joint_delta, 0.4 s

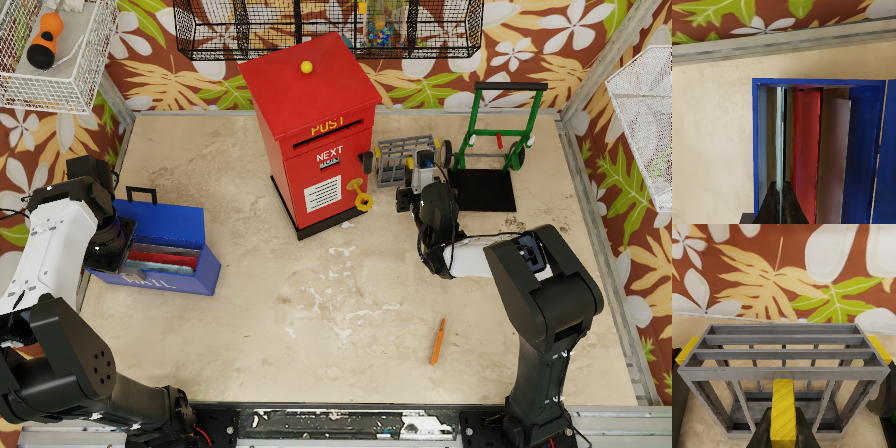R joints 22 118 53 52 12 3, 510 -138 93, 96 16 -23, 16 -99 0, 12. L joints 18 95 76 -65 -17 -64, 290 447 122, 0 31 -95, 99 -12 -4, 4. Camera -5 10 855, 45 2 -89, 1 -100 -2

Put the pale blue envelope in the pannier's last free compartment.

R500500500500500500488 L501506497505512505496
